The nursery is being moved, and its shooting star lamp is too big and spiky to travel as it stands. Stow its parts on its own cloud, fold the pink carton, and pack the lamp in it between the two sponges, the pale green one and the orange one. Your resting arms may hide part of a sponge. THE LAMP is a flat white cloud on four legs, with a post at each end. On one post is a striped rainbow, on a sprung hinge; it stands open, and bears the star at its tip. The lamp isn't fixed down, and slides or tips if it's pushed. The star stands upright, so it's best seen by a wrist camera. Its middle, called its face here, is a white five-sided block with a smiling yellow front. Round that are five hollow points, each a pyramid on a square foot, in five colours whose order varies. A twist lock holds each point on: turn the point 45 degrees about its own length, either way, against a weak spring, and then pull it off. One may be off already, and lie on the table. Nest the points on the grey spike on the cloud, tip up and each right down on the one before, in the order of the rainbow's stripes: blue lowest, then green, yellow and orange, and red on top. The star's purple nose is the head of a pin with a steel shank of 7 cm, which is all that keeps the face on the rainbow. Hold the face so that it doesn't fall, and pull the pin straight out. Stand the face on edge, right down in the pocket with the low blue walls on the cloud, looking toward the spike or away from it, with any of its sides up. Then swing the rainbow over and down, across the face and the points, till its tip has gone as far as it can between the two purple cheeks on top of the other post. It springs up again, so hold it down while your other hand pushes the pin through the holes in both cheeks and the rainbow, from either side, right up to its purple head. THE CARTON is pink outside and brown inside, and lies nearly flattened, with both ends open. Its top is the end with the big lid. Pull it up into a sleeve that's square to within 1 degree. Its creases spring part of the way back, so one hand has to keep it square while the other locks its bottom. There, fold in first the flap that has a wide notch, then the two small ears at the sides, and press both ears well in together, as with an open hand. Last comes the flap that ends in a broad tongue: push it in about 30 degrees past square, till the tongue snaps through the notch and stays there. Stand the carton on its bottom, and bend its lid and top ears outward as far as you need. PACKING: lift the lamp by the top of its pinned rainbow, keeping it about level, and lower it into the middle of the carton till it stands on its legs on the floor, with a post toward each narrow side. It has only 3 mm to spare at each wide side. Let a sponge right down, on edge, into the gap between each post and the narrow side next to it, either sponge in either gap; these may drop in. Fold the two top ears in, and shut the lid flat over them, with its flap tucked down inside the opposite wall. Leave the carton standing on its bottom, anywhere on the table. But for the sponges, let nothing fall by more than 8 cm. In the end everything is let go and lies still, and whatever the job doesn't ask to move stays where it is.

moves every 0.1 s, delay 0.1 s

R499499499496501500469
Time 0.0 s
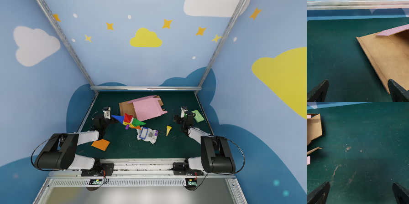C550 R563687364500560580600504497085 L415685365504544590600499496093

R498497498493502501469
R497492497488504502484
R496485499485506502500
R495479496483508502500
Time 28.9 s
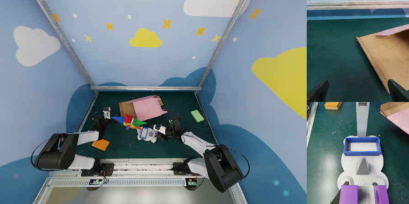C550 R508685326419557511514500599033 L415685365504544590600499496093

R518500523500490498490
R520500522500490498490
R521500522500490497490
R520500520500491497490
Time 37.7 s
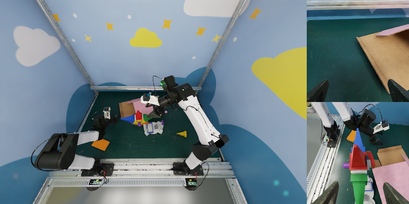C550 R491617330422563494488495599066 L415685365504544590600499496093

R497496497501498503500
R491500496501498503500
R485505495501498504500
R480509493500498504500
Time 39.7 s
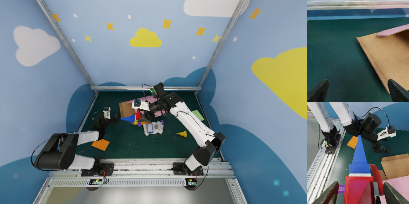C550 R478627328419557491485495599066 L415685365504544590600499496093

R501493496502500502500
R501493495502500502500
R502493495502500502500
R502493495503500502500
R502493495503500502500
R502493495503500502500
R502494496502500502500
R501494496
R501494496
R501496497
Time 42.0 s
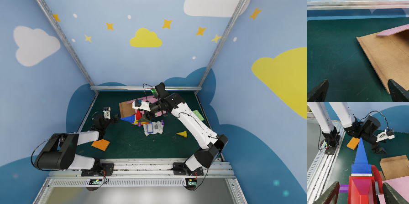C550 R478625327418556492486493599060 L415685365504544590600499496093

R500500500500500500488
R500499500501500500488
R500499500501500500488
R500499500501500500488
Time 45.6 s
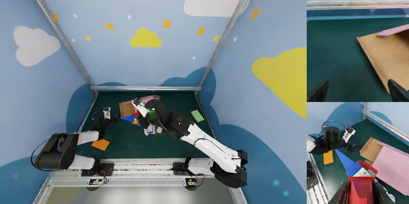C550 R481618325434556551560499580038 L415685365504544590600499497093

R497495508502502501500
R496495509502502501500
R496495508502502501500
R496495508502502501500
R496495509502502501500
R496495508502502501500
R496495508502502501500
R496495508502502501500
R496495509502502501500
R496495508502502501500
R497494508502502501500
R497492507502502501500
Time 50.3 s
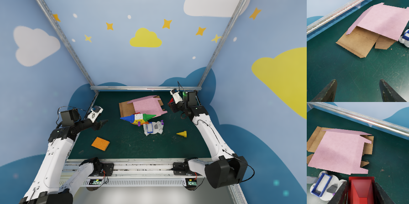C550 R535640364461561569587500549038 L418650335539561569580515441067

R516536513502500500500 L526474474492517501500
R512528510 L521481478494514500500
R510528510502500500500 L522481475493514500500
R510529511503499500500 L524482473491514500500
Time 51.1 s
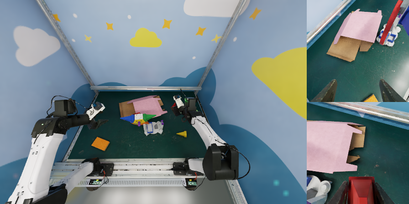C550 R544661369466563570590500544038 L429632327550567555562517423067

R514537512503500500500 L530477474490515503500
R511532507 L520484479492510502500
R509530508502499500500 L522491481490509503500
R510528509504499500500 L528496482488510504500
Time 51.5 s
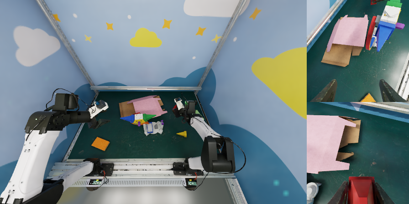C550 R549672372468562571591500541038 L439624322556571543548515413067

R513537510503500500500 L537490483490513505500
R512541506 L539494489490511505500
R508536505502499499500 L538501493490509505500
R505530505504499499500 L538506497490509506500
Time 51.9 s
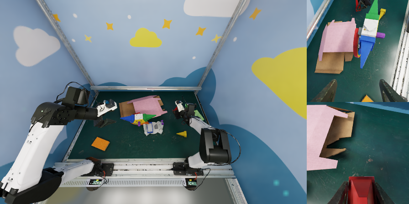C550 R553684373470564571592501539038 L452620320559574532532514406067

R503518505504498499500 L523507498491504505500
R502518502503498500500 L523508500493504504500
R501517501503498500500 L523509499493504504500
R500520498502498500500 L527509500494506504500
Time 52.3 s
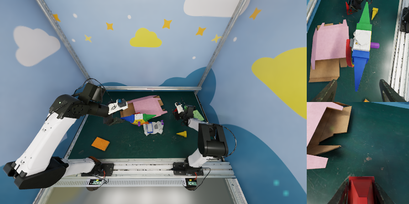C550 R554689375470562573592499539038 L461622322558578523524511404067

R499521496 L526509501494505503500
R499516497 L518508501495503503500
R499510498 L514505500496502502500
R499506497 L512503500497501501500
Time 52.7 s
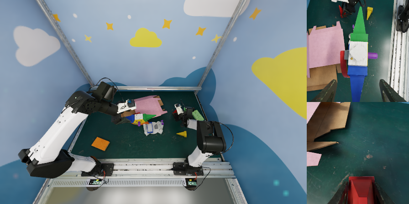C550 R554693375470562573592499539038 L469624323557580517518508402067

R499506496 L511503499
R499507494 L510504499
R499508494 L509504500
R499508494 L509503500498500500500
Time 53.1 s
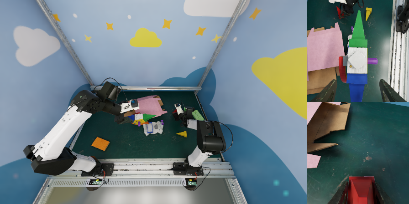C550 R554693376470561574592498538038 L472625324557581516517508402067

R499508494 L510504500
R499508494 L508504500
R499508494 L505503499
R499508494 L503502499
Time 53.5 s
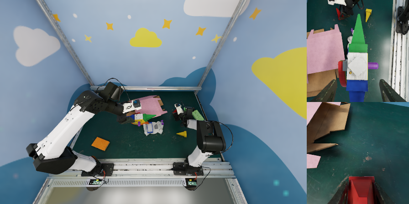C550 R554693376470561574592498538038 L474626324557581516517508402067

R499508494 L502501498
R499508494 L501502498497500501500
R499507494 L501502498497500501500
R500505496 L501502497497500501500
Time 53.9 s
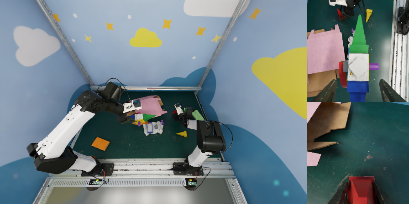C550 R554694375469561573592499540038 L475626325557581516517508402067

R500502498 L500502497497500501500
L500501496497500501500
L500502496497500501500
L500502496497500501500
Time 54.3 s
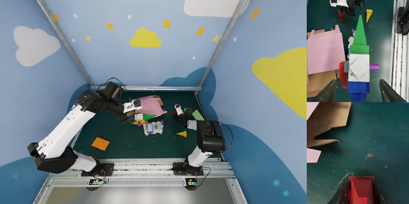C550 R554694375469561573592499540038 L475625325557580516517508402067

L500503496497500501500
L500503496497500501500
L500503496497500501500
L500503496497500501500
L500503496497500501500
L500503496497500501500
L500502496497500501500
L499502497
L499500498
L499499498
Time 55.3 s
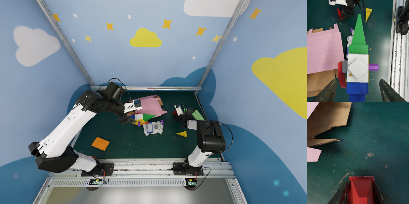C550 R554694374469561573592499540038 L475626324556581515517506402067

L500499498
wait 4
R500504500 L506504500500501501500
R500508500 L512509502
R500511500 L516513505500502502500
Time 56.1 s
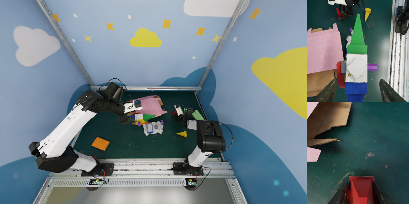C550 R554696374469562572592499540038 L476627323556582513515505401067

R500511501 L518516509
R500505502 L518518511501501502500
R500501502 L519518511502501502500
L513513509
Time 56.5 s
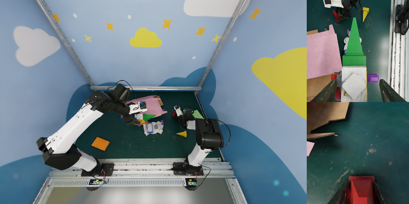C550 R554699374469562572592499540038 L483632325555583511512505401067

L506509507
R500499501501500500515 L501505506
R500499501500500500515 L500504505
R500500501500500500510 L500504504
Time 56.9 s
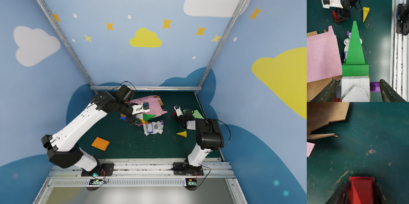C550 R554698374469561573592499540051 L484633325554583511512505401067

L500504504
L499504504
L499504503
L499504503
L499504503
R502494495 L499504503
R505487489 L499504503
R508477479 L499503503
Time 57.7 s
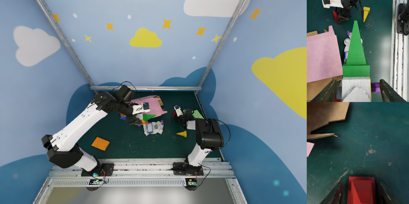C550 R555699374469562572592499540052 L484633325554583511512505401067

R509467471 L500501503
R505469476 L499501503
R501472473499499500494 L499501502
R497477468496499501494 L499501502
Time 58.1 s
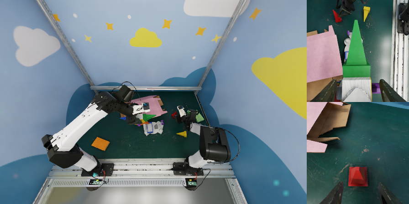C550 R558687368470558575592497539049 L484633326554583512512506401067

R496480466495499501488 L499501502
R493474467497500502490 L499501502
R488475467496501503494 L499501502
R485475464495501505500 L499501502
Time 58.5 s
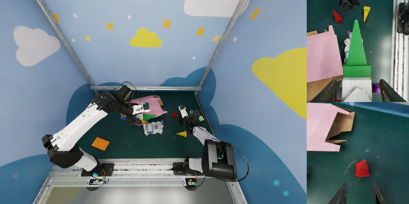C550 R557677360470557576592497539037 L484634326554583512513506401067

R487483471495502505500
R481488473494503506500
R474492473493505508500
R468488471494506509500
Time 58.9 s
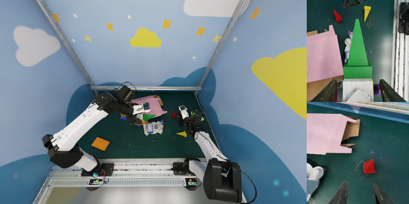C550 R550670353466556576592501540037 L484634326554583512513506401067

R478489478496507507500 L499498500
R483489478496509507500 L500498500
R483492476495510507500 L500498499
R478490471496510507500 L500498499
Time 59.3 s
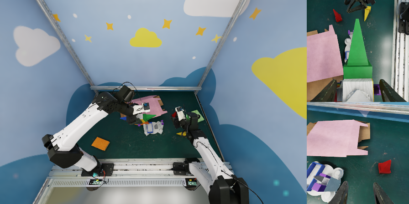C550 R541664347464553576592508538037 L484634326554584512513506401067

R484491477497509506500 L500498500
R489491478497511506500 L499498500
R490491477496512505500 L499498500
R485487472497511506500 L500498499
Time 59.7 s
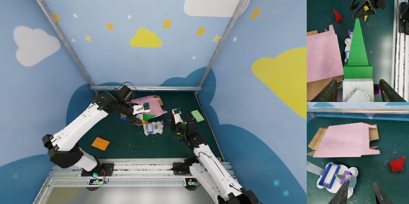C550 R532660339462551577592514537037 L484634326554584512513506401067

R485481471498512506500 L500498499
R488477474499514507500 L500498499
R494476481500514506500 L499498500
R495473483502515506500 L499498500
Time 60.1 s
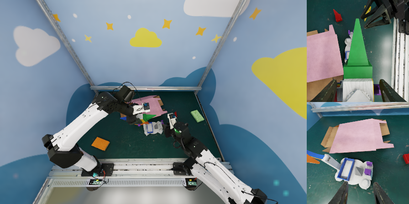C550 R521656327460551576591519536037 L484634326554584512513506401067

R494471482502516507500 L500498500
R497473485502514506500 L500498499
R496471486503515507500 L500498499
R496472487503516507500 L500498499
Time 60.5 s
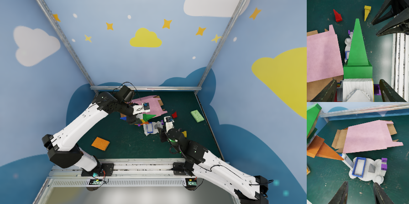C550 R516650320460549578592524532037 L484634326554584512513506401067

R493474486503514506500 L500498499
R491472487503515508500 L499498500
R491470489504516509500 L499498500
R486468487504516510500 L499498500
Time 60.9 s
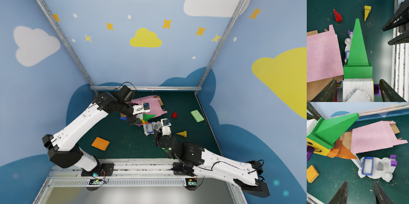C550 R505643312460547579591530529037 L484634326554584512513506401066

R495474493504514508500 L500498499
R495475495504515508500 L500498499
R493474495504515509500 L500498499
R483468490505514510500 L500498499
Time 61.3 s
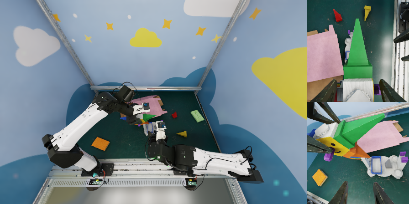C550 R498640308463545581591534523037 L484634326554584512513506401066

R488473493505512508500 L500498499
R492477498505512507500 L499498500
R495479502506511507500 L499498500
R493479503506510507500 L499498500
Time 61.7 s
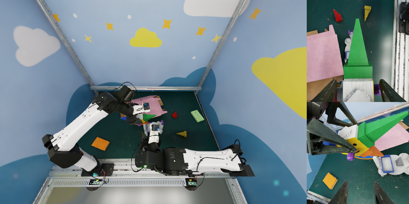C550 R490636305465542583590540517037 L484634326554584512513506401066

R494481502506509506500 L500498499
R498483507505508505500 L500498499
R501485510505506504500 L500498499
R504487512505506503500 L500498500
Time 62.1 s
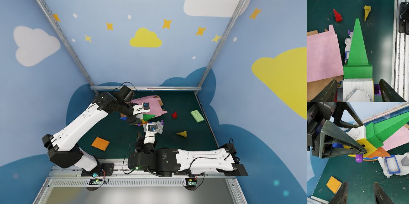C550 R485635305466541585589543515037 L484634326554584512513506401066

R504488513505505502500 L500498500
R504491512505504501500 L500498500
R503493512505503500500 L500498500
R503496510504503499500 L500498499
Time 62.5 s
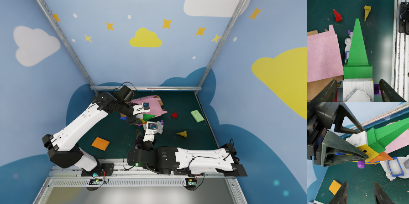C550 R485633308466538586588546514037 L484634326554584512513506401066

R504498507503502498500 L500498499
R504499504503502497500 L500498500
R505500502502502497500 L499498500
R506500502502502497500 L499498500
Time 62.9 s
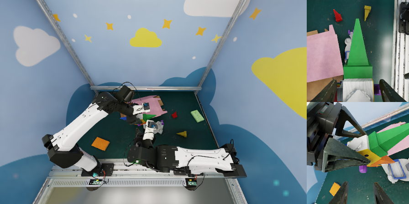C550 R484633309467538586588546513037 L484634326554584512513506401066

R506499502502502498500 L500498499
R507498502502502498500 L500498499
R507498502503502498500 L500498499
R507498502503502498500 L500498500
R507498502503502498500 L500498500
R507498502502502498500 L500498500
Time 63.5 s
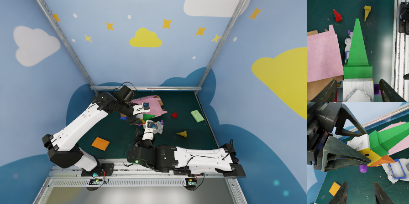C550 R484633309467538586588546514037 L484634326554584512513506401066

R507498502502502498500 L500498500
R507498502502502498500 L500498500
R507498502502502498500 L500498500
R507498502502502498500 L500498499
R507498502502502498500 L500498499
R507498502502502498500
R507498502502502498500 L499498500
R507498502502502498500
R507498502502502499500
R505498501 L500498499
R503498501 L500498499
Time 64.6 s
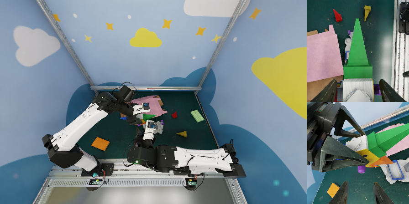C550 R485633309468537587589544513037 L484634326554584512513506401066

R502498500
R501498500
hold
hold
L500499500500500500460
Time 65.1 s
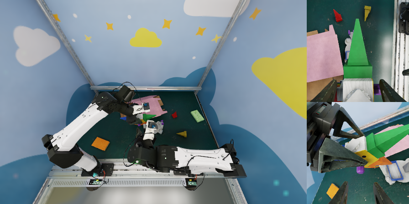C550 R485633310469537588589544513037 L484634326554583512513506401066

L500499500500500500460
L500500498499500500460
L500500498499500500460
L500500498499500500460
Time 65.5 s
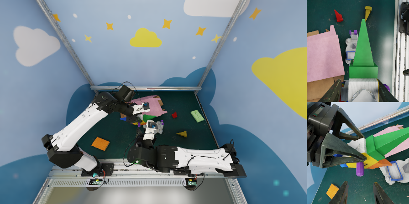C550 R485633310469537588589544513037 L484634327554583513513507401052

hold
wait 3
L500500499499500500514
L500500499499500500509
L500500499499501500507
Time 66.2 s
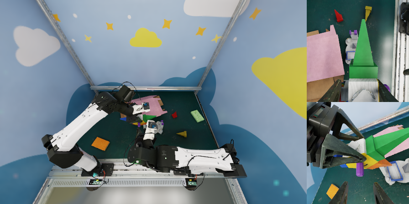C550 R486633310469536588589544513037 L484634326554583513513507401062

hold
hold
hold
hold
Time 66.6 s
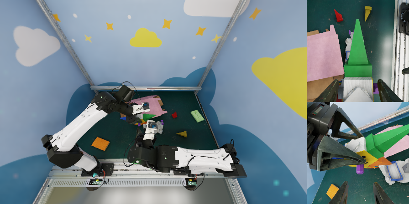C550 R486633310469536588589544513037 L484633326554583513513506401061

hold
hold
L501499500501501500500
L501497500
L501498501
